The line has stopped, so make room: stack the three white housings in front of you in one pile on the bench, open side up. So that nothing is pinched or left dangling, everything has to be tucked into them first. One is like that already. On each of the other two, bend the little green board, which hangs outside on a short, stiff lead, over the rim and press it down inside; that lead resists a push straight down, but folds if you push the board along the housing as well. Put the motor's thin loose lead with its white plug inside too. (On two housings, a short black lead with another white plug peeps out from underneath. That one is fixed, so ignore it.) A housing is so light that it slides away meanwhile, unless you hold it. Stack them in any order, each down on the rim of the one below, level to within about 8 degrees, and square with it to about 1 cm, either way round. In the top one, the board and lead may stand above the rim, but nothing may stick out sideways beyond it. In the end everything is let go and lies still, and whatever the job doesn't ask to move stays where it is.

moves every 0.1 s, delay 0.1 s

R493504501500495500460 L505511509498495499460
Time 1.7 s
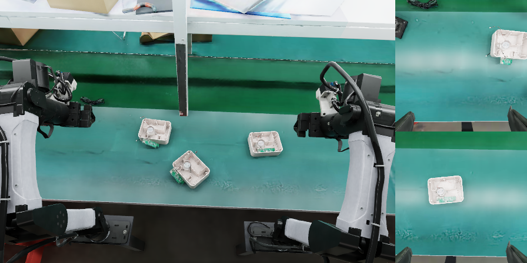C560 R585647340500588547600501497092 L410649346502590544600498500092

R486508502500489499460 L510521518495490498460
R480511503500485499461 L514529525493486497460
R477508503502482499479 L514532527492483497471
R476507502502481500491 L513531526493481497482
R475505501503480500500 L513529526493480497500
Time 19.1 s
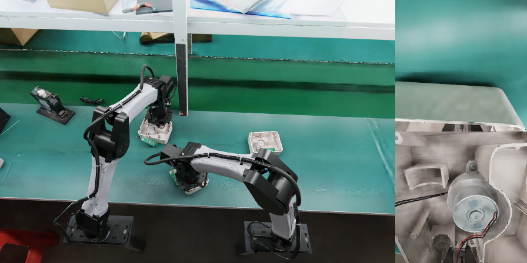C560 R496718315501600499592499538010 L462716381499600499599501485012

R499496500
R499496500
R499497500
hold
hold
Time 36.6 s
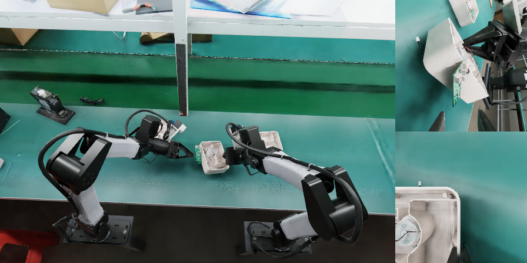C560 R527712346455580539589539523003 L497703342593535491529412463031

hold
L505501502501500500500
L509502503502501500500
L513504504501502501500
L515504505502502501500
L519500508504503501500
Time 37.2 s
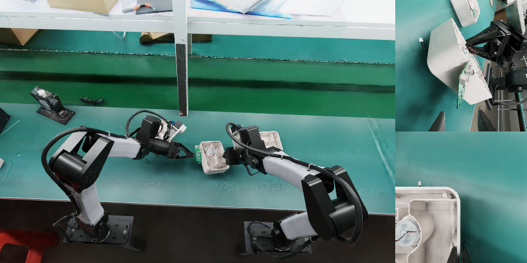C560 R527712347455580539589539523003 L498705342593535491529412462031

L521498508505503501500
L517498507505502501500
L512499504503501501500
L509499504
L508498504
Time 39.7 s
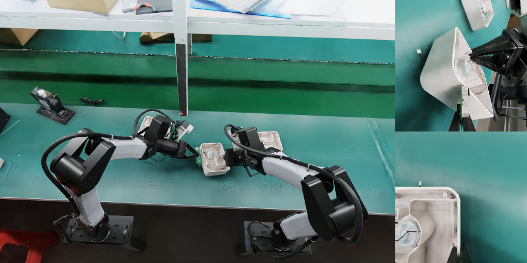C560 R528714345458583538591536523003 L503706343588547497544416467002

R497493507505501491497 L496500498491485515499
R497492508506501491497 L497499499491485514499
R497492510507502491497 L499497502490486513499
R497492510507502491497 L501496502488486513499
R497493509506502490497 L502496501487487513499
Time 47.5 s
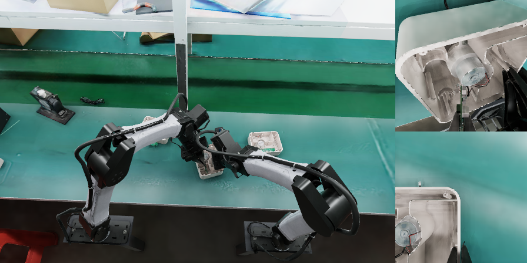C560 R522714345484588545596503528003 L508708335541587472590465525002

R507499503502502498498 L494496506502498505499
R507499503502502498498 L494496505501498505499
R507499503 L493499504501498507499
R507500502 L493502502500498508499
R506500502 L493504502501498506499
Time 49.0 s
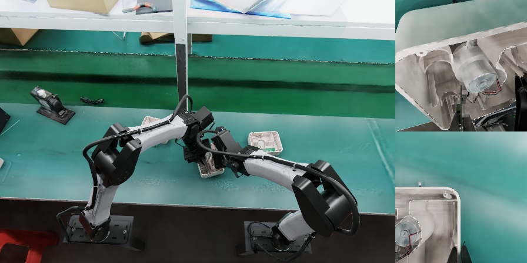C560 R523713346486587547596501527003 L510710335537589473592469523002

L489504501499497505499
L490503501499497504499
L490503501499497504499
L490503501499497504499
L491503500500498504499
L491503501500498504499
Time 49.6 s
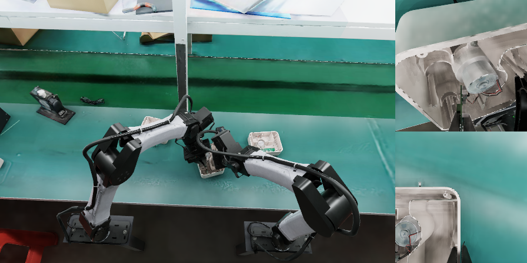C560 R523713345486587547596502527003 L510711334537588472592469524002

L491503501500498504499
L491503501500498504499
L491503501500498504499
L491503501500498504499
L491503501500498504499
L491503501500498504499
L491503501500498504499
L491503501500498504499
L491502503502497498499
L491501505504495491499
L490500506505495487499
L489500507504496485499
L488500508504497486499
L488500509503498486499
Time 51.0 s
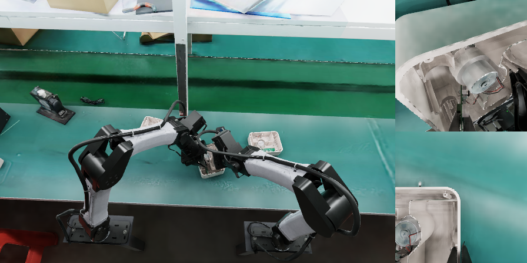C560 R524713345486587547596502527003 L510711334556580478583449523002

L488500508503498492499
L488500508502498498499
L489500508502498501499
L489500508502498502499
L489500508502498502499
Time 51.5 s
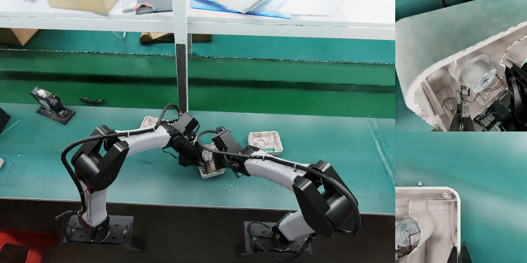C560 R524713345486587547596501527003 L510711334562575478578442523002

L489500508502498502499
L489500508502498502499
L489500508502498502499
L489500508502497502499
L489500508502497502499
L490500508502497502499
L490500508502497502499
L491500508502497502499
L491500508502497502499
L491500508502497503499
L490499509501497506499
L489497510500497509499
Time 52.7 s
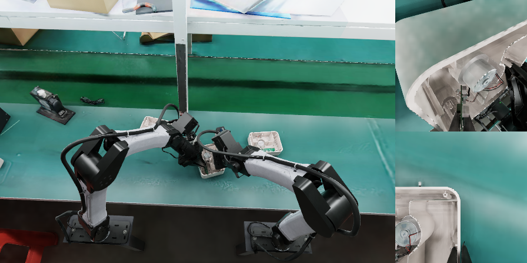C560 R524713345485587546596502527003 L509711334562575478578442523002

L489497512501497508499
R503501502 L491500515503497506499
R504502502501501497498 L492504515503497504499
R504502502501501497498 L492504515503497504499
R504503502500501497498 L492504515503497504499
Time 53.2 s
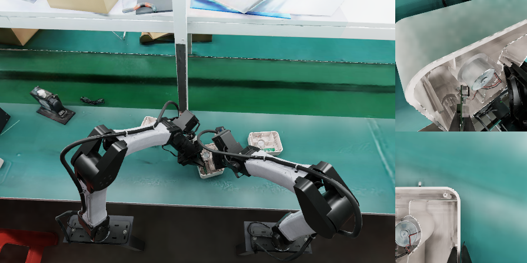C560 R523713345484587547596503528003 L508710334559577476581446524002

R504503502 L492504515503497504499
R503503502 L492504515503496504499
R503503502 L492504515503496504499
R503502502 L492504515503496504499
R503502502 L492504515503496504499
R503503502 L492504515503496504499
R503503502 L492504515503496504499
R503503502 L492504514503496504499
R503502502 L492504514503496504499
R503503502 L492504515503496504499
R503502502 L492504515503496504499
R503502502 L492504515503496504499
R503502502 L492504515503496504499
R503502502 L492504515503496504499
R503503502 L491503515503496502499
R503503502 L490502515504496501499
R503502502 L489502515504496500499
R503503501 L487501514504496499499
R502503501 L487500513504496500499
R502503501 L487500513504496502499
R502503501 L487500514504496503499
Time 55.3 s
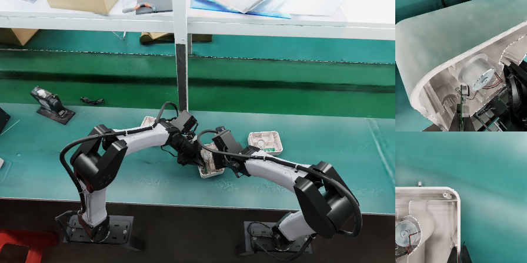C560 R523713345484587547596503527003 L508710335563574476578442523002

R502503501 L487500514504496503499
R502503501 L487500514504496503499
R502503501 L488499514504496504499
R502503501 L488500514504495504499
R502503501 L488500514504495504499
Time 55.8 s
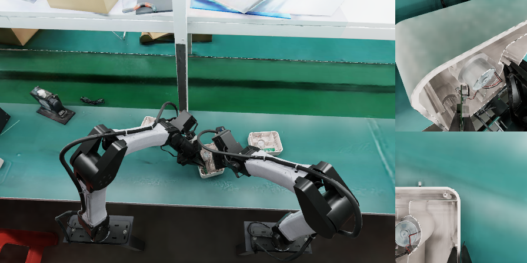C560 R523713345484587547596503527003 L508710335563574476578441523002

R502503501 L488500514504495504499
R502503501 L488500514504495504499
R502503501 L488500514504495504499
R502503501 L488500514504495504499
R502503501 L488500514504495504499
R502503501 L488500514504495504499
R502503501 L488500514504495504499
R502503501 L488500514504495504499
R502503501 L488500514504495504499
R502503501 L491499511503496503499
R502503501 L494499508502497502499
R502503501 L497499506501498501499
R502503501 L500498503501499501499
R502503501 L499498503
R502503501 L499498503
R502503501 L499499503501499501514
R502503501 L499498503501499501511
R500503500 L500497504501499500506
R495502500 L499499505
R495502500 L499499505
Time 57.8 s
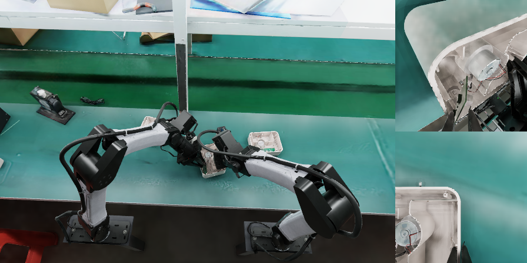C560 R525713345488587548597500526003 L508710334563573475578442524012

R495502500 L499499505
R495502500 L499499505
R495502500 L499499505
R496502500 L496495506
R496502500 L492491508
R496501500 L490488508503499503488
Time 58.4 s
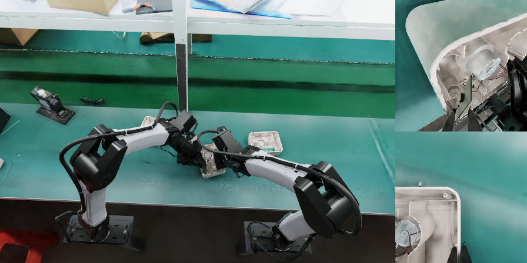C560 R525713346488587548597500525003 L508709334562574475578443525012

R496501499 L490486509503499504489
R495501497 L499483511506498506500
R492502494499496502497 L511474512507497507500
R491502493498496502497 L520471514506498509500
R492502493498496502497 L525473513503499510500
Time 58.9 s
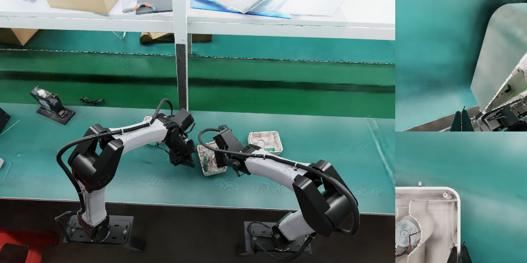C560 R526713348489586549597499523003 L499709334543587476588466532000

R494502493498497502498 L528483512499501509500
R494502493498497502498 L527491511497501509500
R495502494498497501498 L527493511498502505500
R496502495 L526491509
R498501496 L524490507503502493500
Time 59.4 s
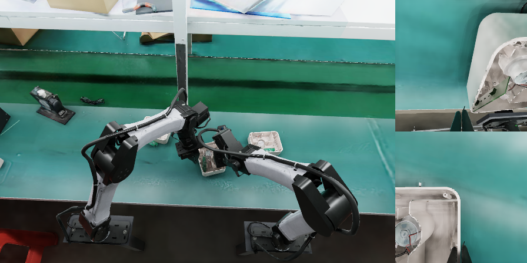C560 R525713347487587548597501525003 L501707336522593471594488533000

R500501497 L522489504502501491500
R501501498 L522489503502502491500
R502501498 L522489503501502491500
R502501498 L519491500500502492500
R502501499 L513495498499501494500
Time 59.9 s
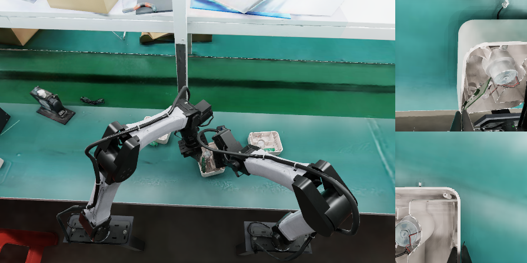C560 R524713346487587548597501525003 L504705337525593472593484532000

R502501499 L508498499499501496500
L505499500
L503499501
hold
hold
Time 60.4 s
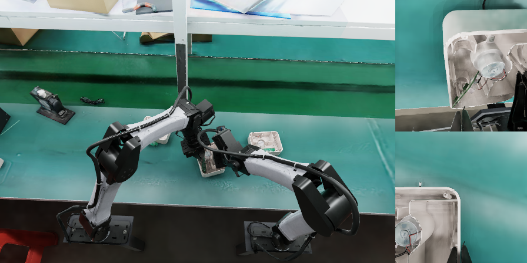C560 R524713346487587547597501526003 L506704337528591471593482532000

hold
hold
L500504506501503499500
L501508511501505497500
L500512509500505497500
L499513505500504498500
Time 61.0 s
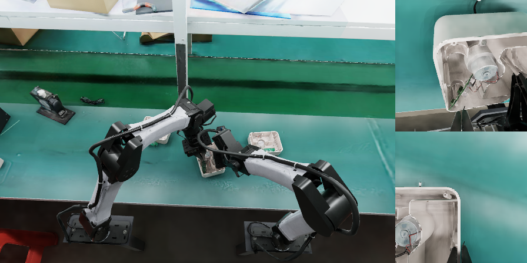C560 R524713346487587547597501526003 L508706338529591470594480529000

L497511503
L496511501
L494514498
L492517496497499502500
L492517496497499502500
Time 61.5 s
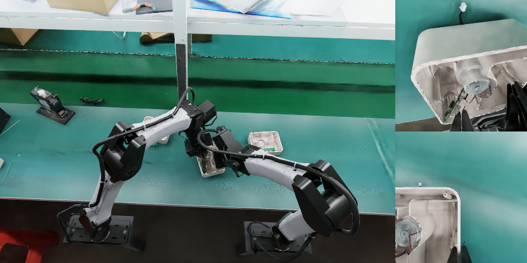C560 R524713346487587547597501526003 L510709339532590471593476526000

L492518498498499503500
L491516498499499504500
L490514499499499504500
L489511499498499505500
L488509498498499505500
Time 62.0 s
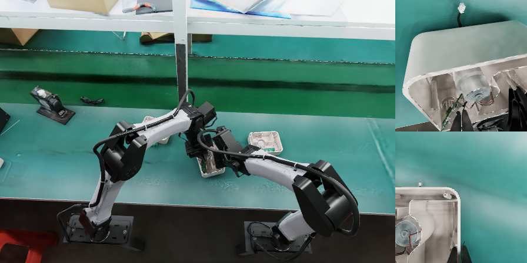C560 R524713346487587547597501526003 L510710339533590471593474526000

L488496500498499505500
L489484501499499504500
L497484510507497498500
L505488519515495493500
L505490520519493491500
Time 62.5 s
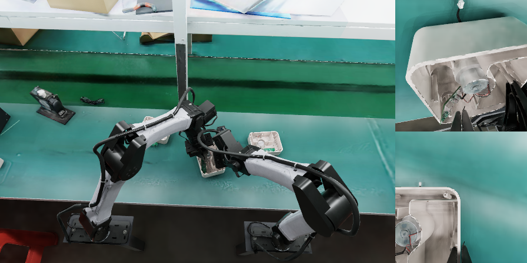C560 R525713346487587547597501526003 L512709342536590475592470526000

L502487517519491491500
L502486516518491492500
L500490512515491494500
L495495504508493499500
L492496500504495501500
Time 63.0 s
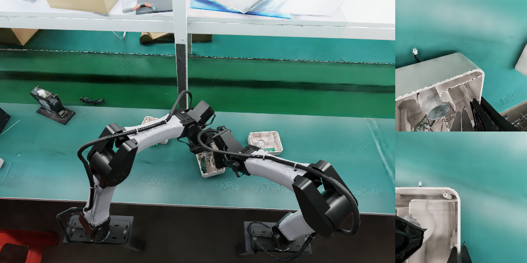C560 R525713346487587547597501526003 L517708349550587497584452524000

L492497499502496501500
L493500498502497501500
L492500496502498501500
L491500495502498502500
L490499494502498502500
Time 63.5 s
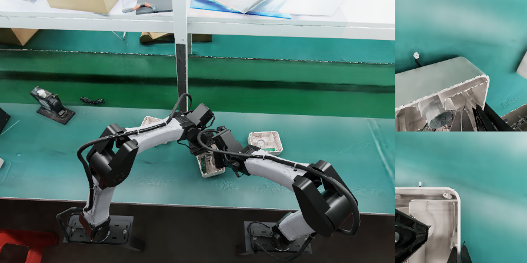C560 R525713346487587547597501526003 L517710349551586499584451524000

L488500492501498502500
L488500492501498502500
L487501491500498503500
L488501492500498503500
L488501493499498504500
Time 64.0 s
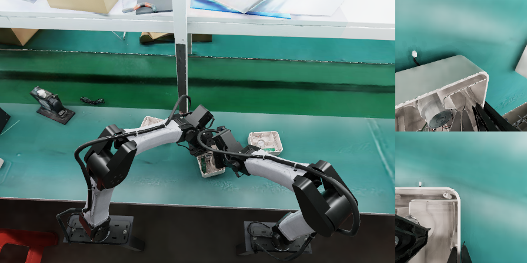C560 R525713346487587547597501526003 L517709348552585501583449523000

L485494491499498504500
L482485489499498504500
L481484485497499504500
L482484486496500503500
L485486487496501502500
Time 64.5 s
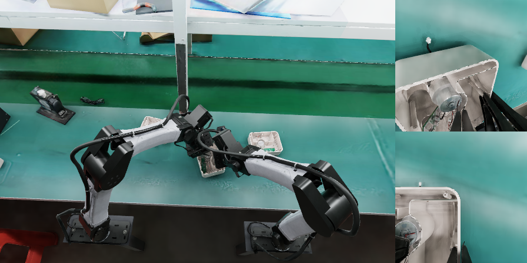C560 R525713346487587547597501526003 L514708345549587497585454525000

L487487489497501501500
L490484492498502500500
L490482492498502499500
L492481493498503499500
L493479495499503498500
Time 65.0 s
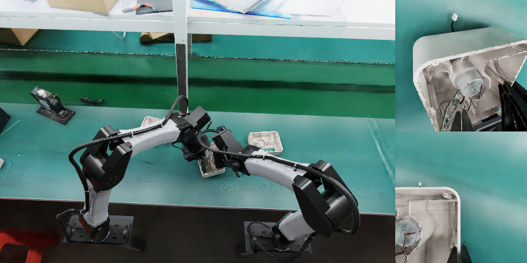C560 R525713346487587547597501526003 L510709339543589488588461528000

L496479499501502497500
L497481502502501496500
L496482503503500497500
L496482503503500497500
L496482504503500497500
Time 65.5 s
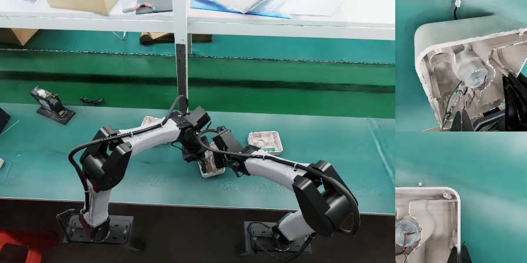C560 R525713346487587547597501526003 L510708338543589485588461527000

L496482504503500497500
L496485504503499498500
L497491503
L497498501
L497502500
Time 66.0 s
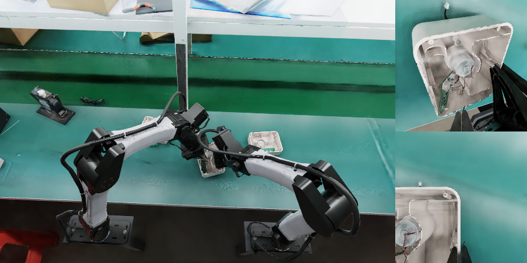C560 R525713346487587547597501526003 L509703339546588488587458525000

L498503500
L498503500
L498503500
L498503500
L498503500
L499503500
L499503499
L499503499
L494508492504498494500
L489513485508496488500
L487511482507496489500
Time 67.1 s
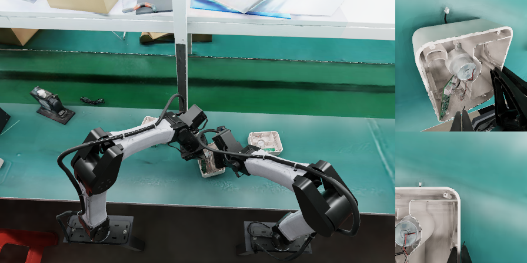C560 R525713346487587547597501526003 L508705339550586493585453524000

L490504485503496491500
L497501492501498495500
L500501495499499497500
L504502498
L506504499
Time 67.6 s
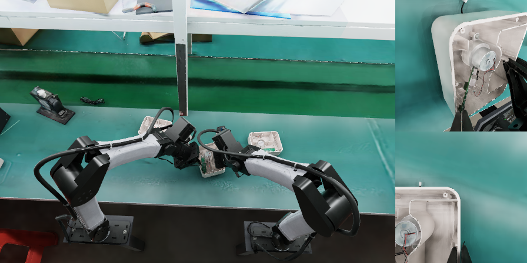C560 R525713346487587547597501526003 L505707335557582500580444523000

L507506498
L508508497
L508510496
L508513495497500501500
L508515496496500501500
